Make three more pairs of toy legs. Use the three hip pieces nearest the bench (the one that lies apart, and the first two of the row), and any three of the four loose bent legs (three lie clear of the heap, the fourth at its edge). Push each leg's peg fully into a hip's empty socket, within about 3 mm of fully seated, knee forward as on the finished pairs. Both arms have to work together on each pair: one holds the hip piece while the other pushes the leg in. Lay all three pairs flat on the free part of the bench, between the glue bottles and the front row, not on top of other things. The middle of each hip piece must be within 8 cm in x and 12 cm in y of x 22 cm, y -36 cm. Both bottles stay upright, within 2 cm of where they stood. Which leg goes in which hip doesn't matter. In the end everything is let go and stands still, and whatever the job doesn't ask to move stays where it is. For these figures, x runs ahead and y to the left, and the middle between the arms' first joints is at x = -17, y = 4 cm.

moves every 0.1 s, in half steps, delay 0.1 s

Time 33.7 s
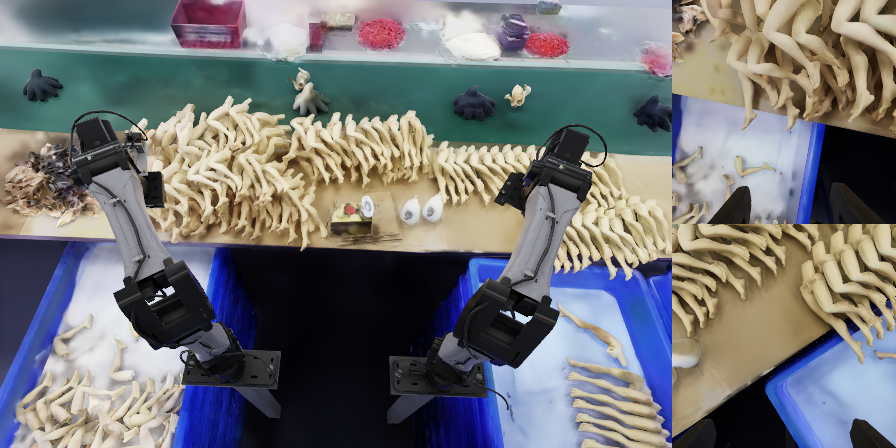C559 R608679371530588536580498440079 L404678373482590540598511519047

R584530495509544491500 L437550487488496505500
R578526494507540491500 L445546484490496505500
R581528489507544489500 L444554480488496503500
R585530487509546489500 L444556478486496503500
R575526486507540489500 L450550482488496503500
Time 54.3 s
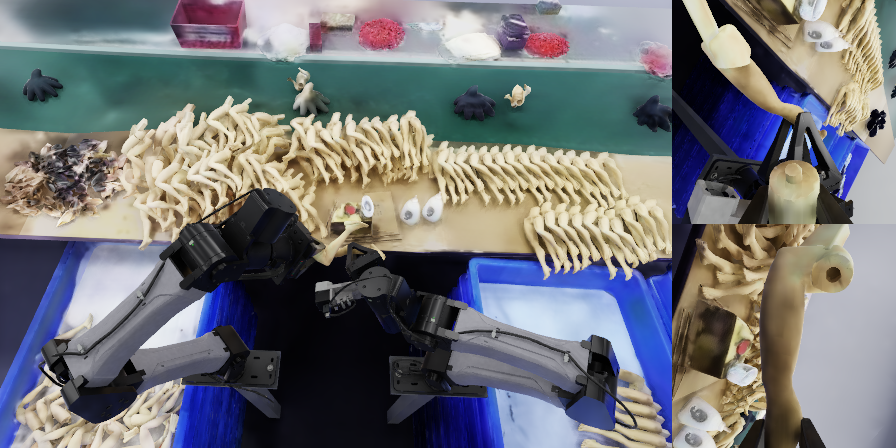C559 R513684350463533587468408521020 L497669339555574537555434551024

R487504487490488499490 L493574509480496520490
R491498489492492501490 L488564503483496517490
R491496491494492500490 L488560501485498515490
R493494493494494500490 L488554501485498515490
R496494496 L488552499487498515490
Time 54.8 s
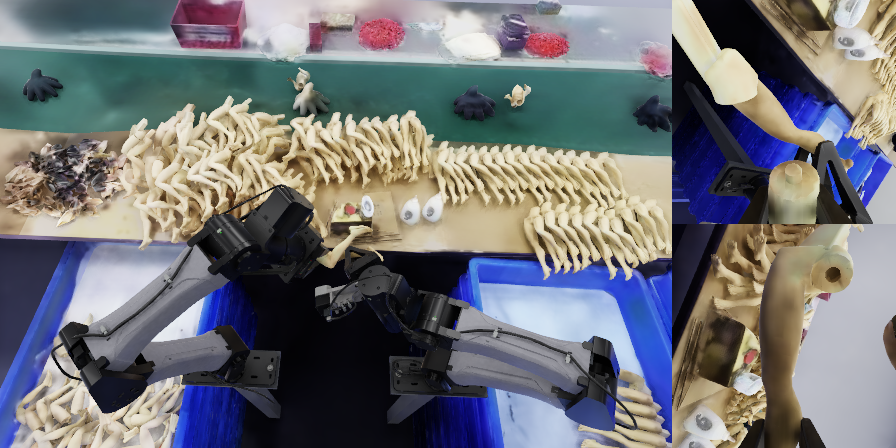C559 R512685348459537584466409523020 L498677341548581532559442557024

L486550497487498513490
L484552495487498515490
L484554495485498515490
L484552495485498515490
L484548495487498513490
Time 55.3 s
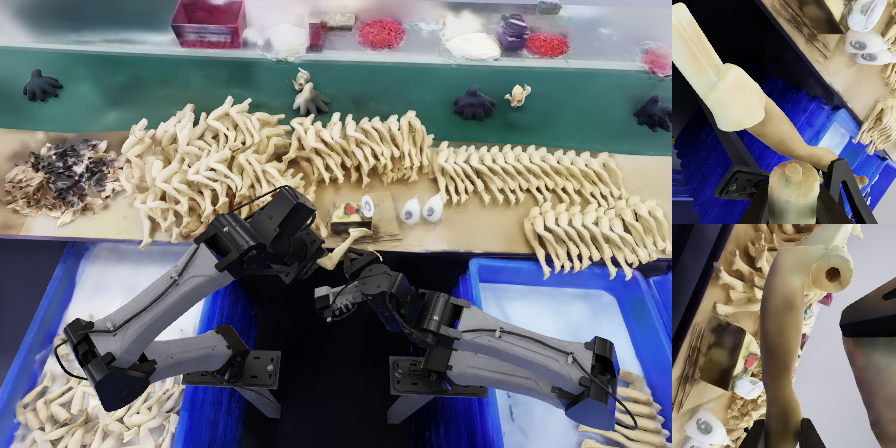C559 R511684348458538582466409524020 L498680342546583530560446559024

L485542493489498513490
L487536493489500511490
L488534495491500511490
L488534495491500511490
L487534493491500511490
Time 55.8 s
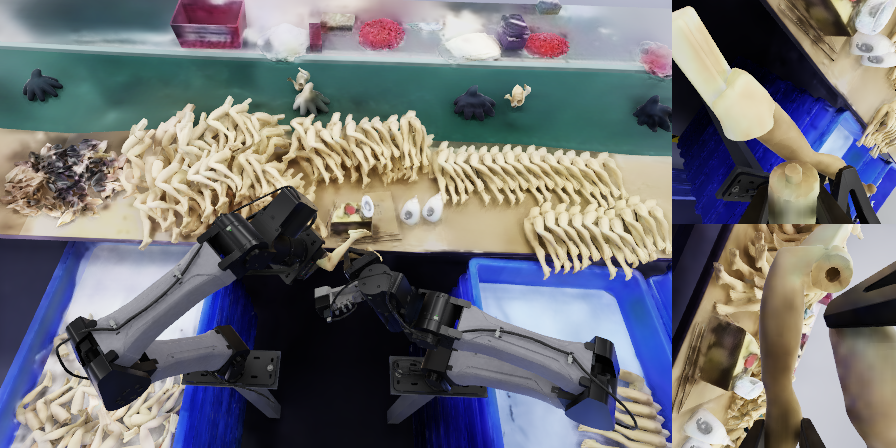C559 R511684348458538582466409524020 L498682342545584529560447560024

L488530495491500509490
L490520495495500506490
L492512495496500504490
L495506492
L496504494
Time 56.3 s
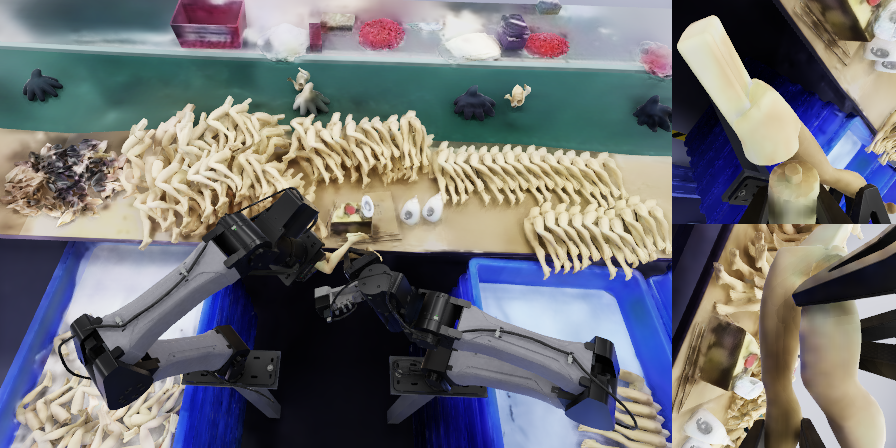C559 R511684348458538582466409524020 L497685342542587527561451562024

L496502494
L496502496
L498502496
hold
hold
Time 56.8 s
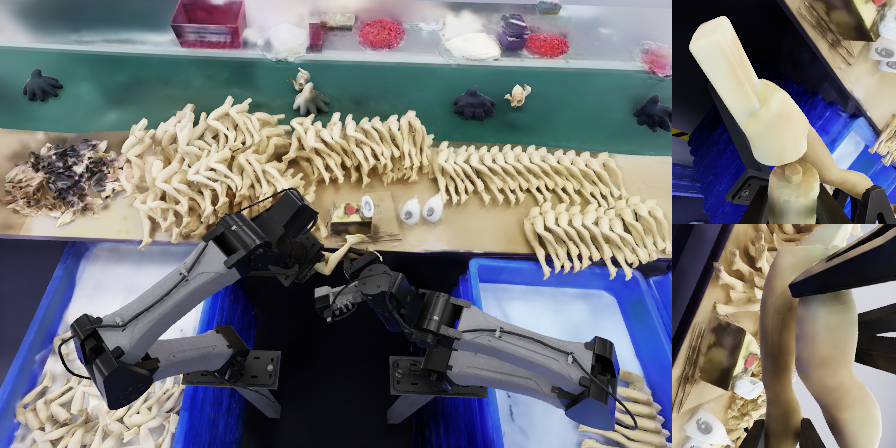C559 R511684348458538582466409524020 L496686341541587526562452562024

hold
L492502503500496500490
L484504503500494500490
L483504507500492500490
L483500509502492500490
L487496509502492498490
L489496509502494498490
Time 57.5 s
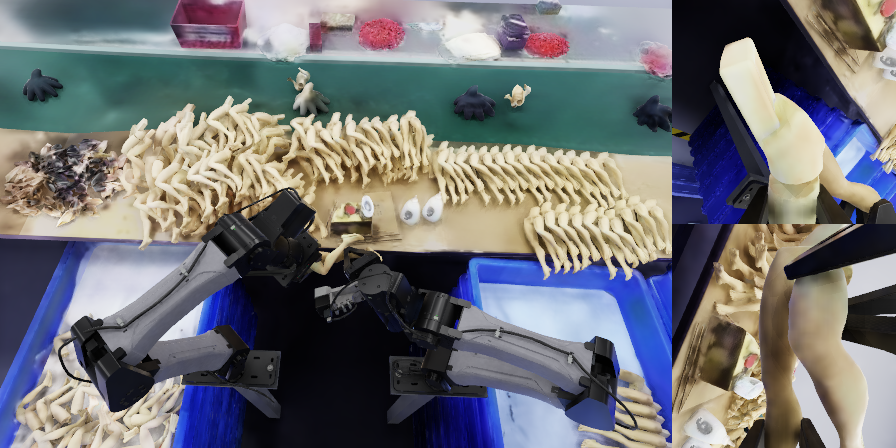C559 R511684348458538582466409524020 L494687342539588526561453565024

L491496509502494498490
L491498507
R500498502504500498490 L495498506
R500496502506500498490 L495498506
R500494502509500493490 L497496506
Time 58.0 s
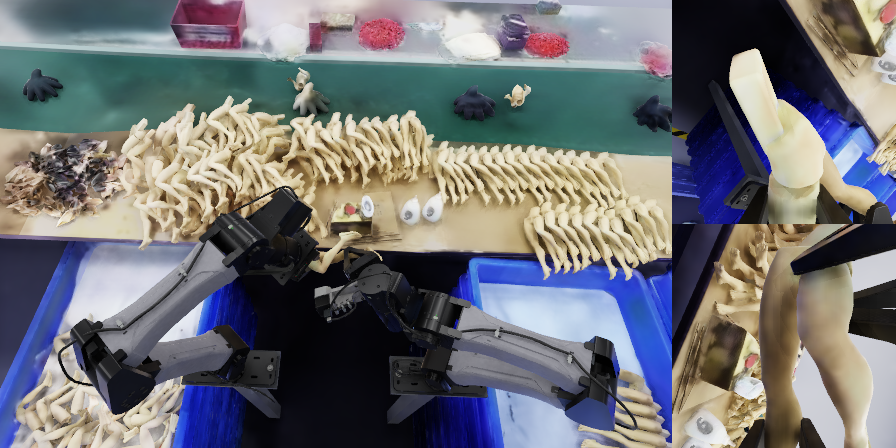C559 R511684348458538582465409525020 L493687343540588527559453566024

R500490502513500491490 L497496506
R502490504513500489490 L497496506
R500488504515500489490 L495496506
R500492502511500491490 L495496506
R502494502508502495490 L497496506
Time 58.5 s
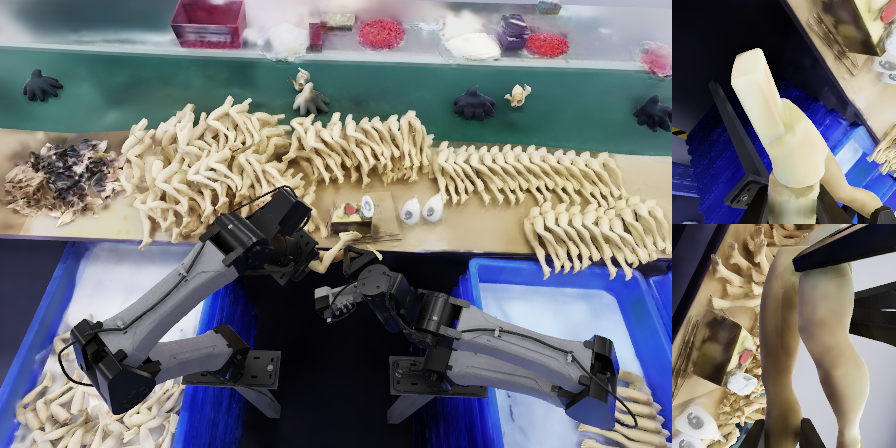C559 R511683348459537583461410520020 L493687343540588526559453566024

R502498502502502500490 L496498504
R504502502498502504490 L496498504
R504506500493504509490 L497498506
R502510498489504511490 L497498506
R502512498487504513490 L496500504
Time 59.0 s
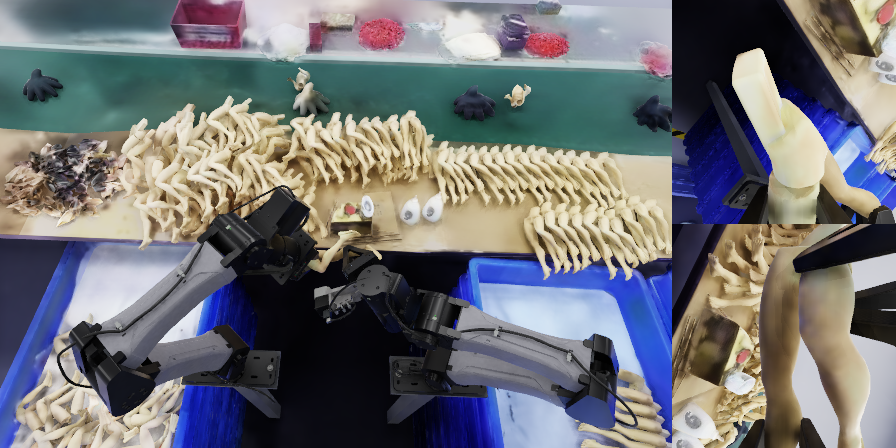C559 R511683348459536584463410520020 L493687343541587527558452566024

R502514498485502513490 L496502502
R502514496487500511490 L496502500
R502512496489500509490 L498502500498498504490
R502508496496500502490
R502502496502500496490 L498502500
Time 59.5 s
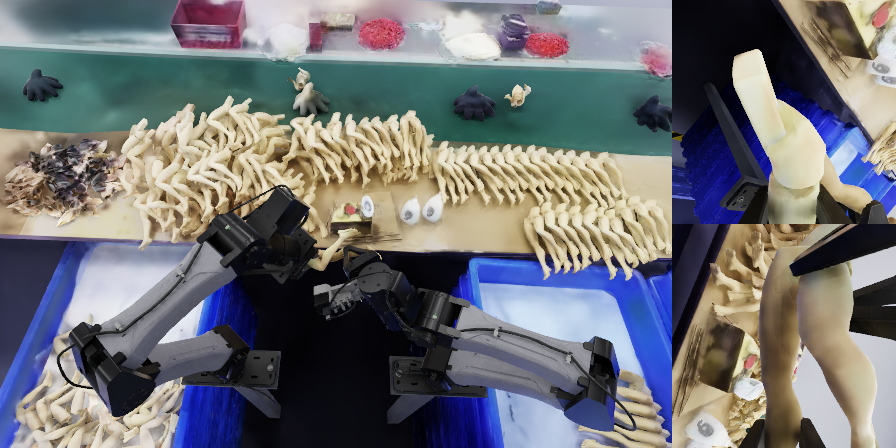C559 R511684348458538582468409525020 L493686344541587528558452566024

R504500496505498494490
R504496498509498489490
R504498498507500489490
R504498498507500493490
R504498498506500496490
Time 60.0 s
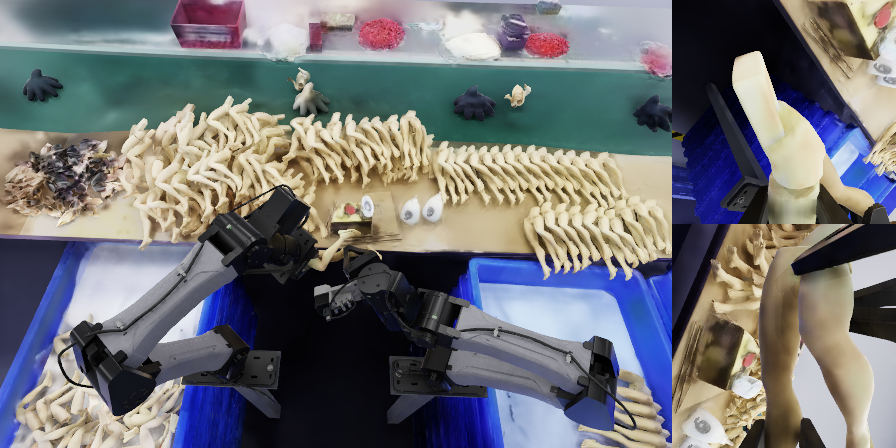C559 R511684348458538583465409524020 L493687344540587528558452566024

R504498498
R504498498 L500496502
R504498500 L500496502
L504496498
L504496498
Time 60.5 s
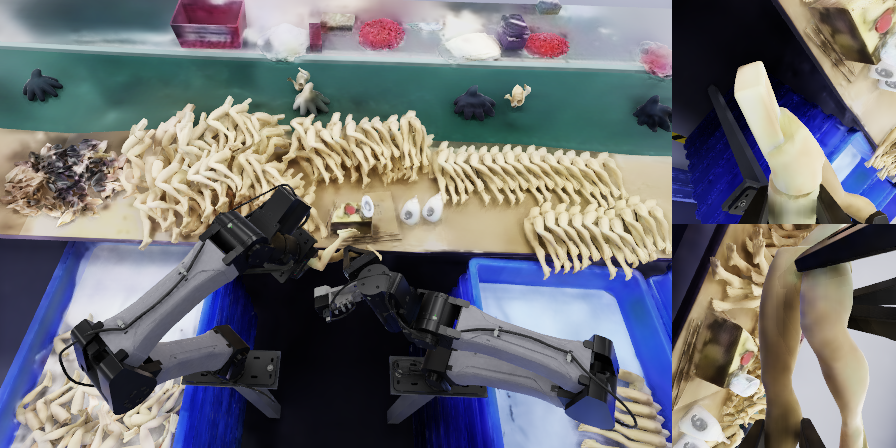C559 R511684348459537583464409522020 L492687344538588528558453566024

L502498498
hold
hold
hold
hold
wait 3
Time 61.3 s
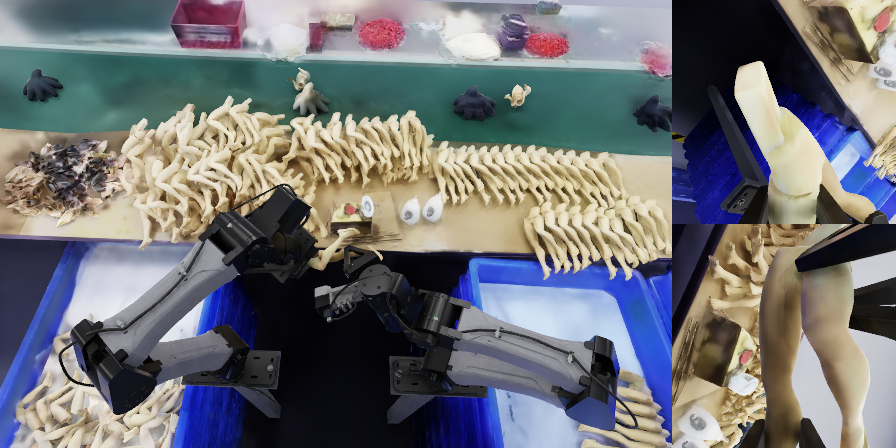C559 R511683348458536583464409522020 L493687344539588528558453566024

hold
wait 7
R500504500
L502502498500500500527
L502502498500500500527
L502502498500500500523
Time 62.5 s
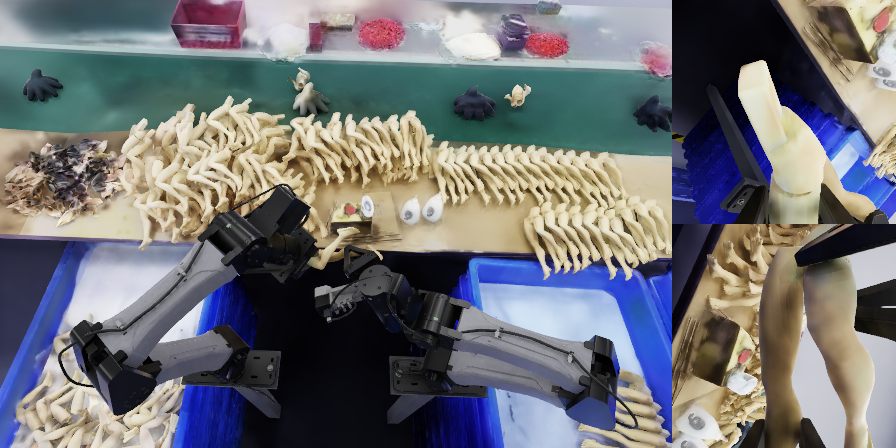C559 R512683348459535584464409521020 L492687344539588528558453566038

R496504496
R494504497 L504498502
R494504497 L502498504
R494504497 L488474499
R494504497 L471450494
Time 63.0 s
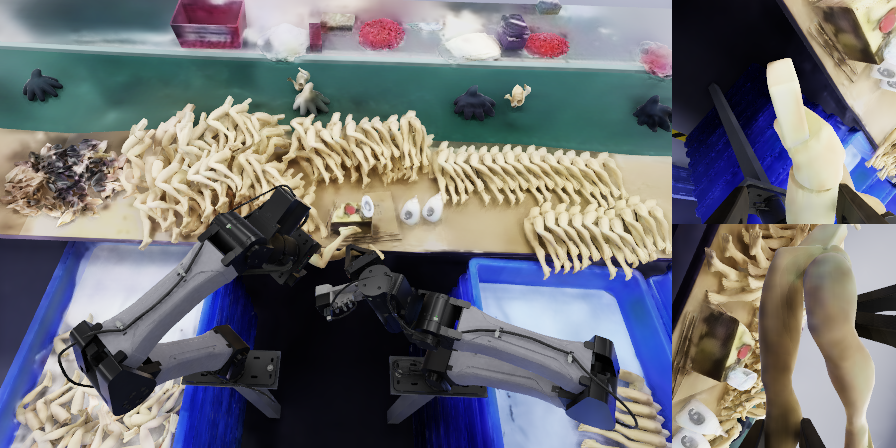C559 R512683349460535585464409521020 L492687343538588528558454567050

R496502496 L465422487513500489500
R496502496 L464402483525500482500
R496502496 L472418478525504482500
R513500509495506508490 L470426504531502487500
R530496522493514519490 L467434533536500493500
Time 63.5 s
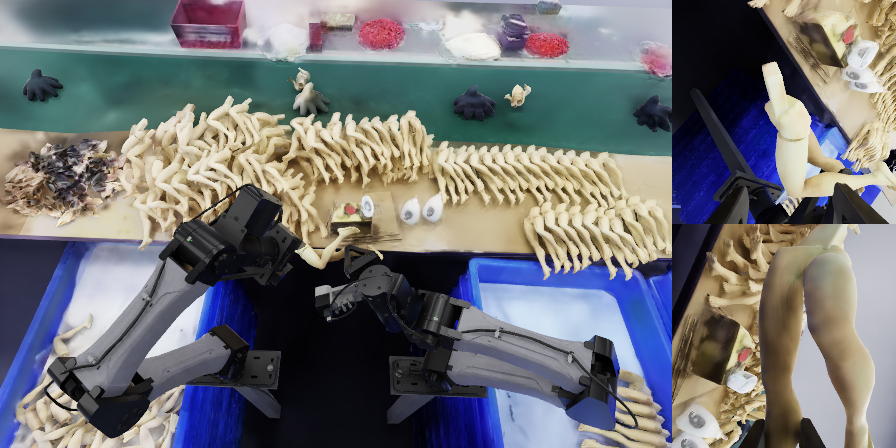C559 R512683348459536584464409521020 L485675341543582538551443565050

R536494527494518523490 L465450561534500503500
R536492523496518524490 L470460579533504509500
R530488518496514526490 L477466590533508513500
R519488512498510520490 L494466573529512510500
R519484512500510522490 L490470577527514510500
